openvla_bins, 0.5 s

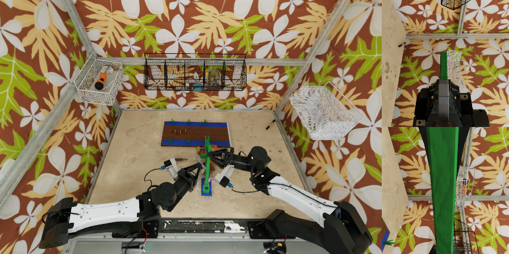R 78 119 685, -97 -20 15, 1 -63 -78, 9. L 31 156 654, 63 -60 49, 1 -63 -78, 7. Camera 874, 1 -63 -78

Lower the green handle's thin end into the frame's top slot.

128 128 128 128 128 128 0 127 134 123 127 133 131 74
